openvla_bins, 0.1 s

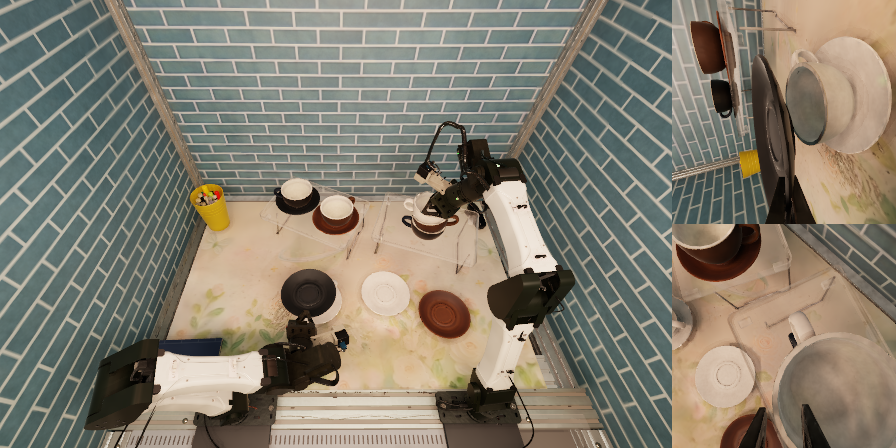R 258 -43 830, -38 25 89, 70 -55 46, 27. L -79 242 793, 3 -47 88, -1 88 47, 3. Camera 892, 0 -65 -76

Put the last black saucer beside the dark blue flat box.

128 128 128 128 129 128 75 118 129 130 129 122 122 0
